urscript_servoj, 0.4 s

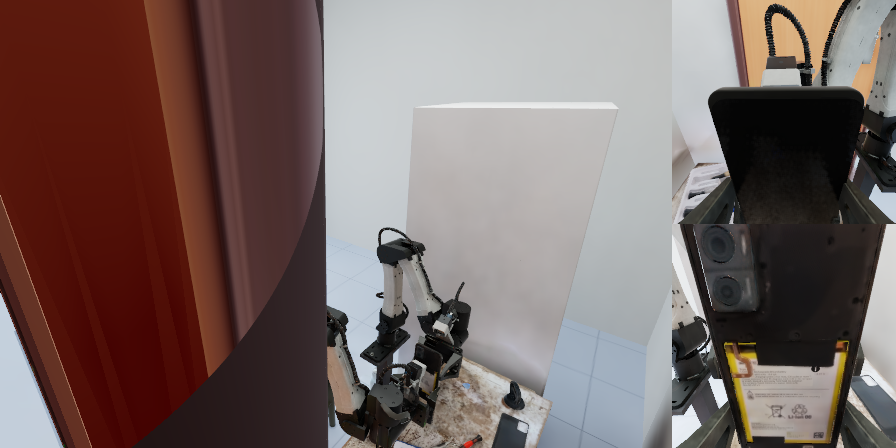R joints 14 97 26 70 -76 1, 254 1 183, 0 100 0, 100 0 -2, 72. L joints -10 86 29 57 80 1, 255 16 222, -1 -100 0, -100 1 0, 71. Camera 530 -649 874, -62 70 -36, 75 66 0
servoj([0.2372, 1.6875, 0.4521, 1.2179, -1.3289, 0.0088]) # right
rq_move(61) # right
servoj([-0.1792, 1.5026, 0.5045, 0.9906, 1.3963, 0.0091]) # left
rq_move(61) # left

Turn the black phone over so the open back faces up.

servoj([0.2368, 1.6820, 0.4505, 1.2246, -1.3315, 0.0111]) # right
rq_move(173) # right
servoj([-0.1795, 1.5135, 0.4975, 1.0068, 1.3952, -0.0084]) # left
rq_move(1) # left
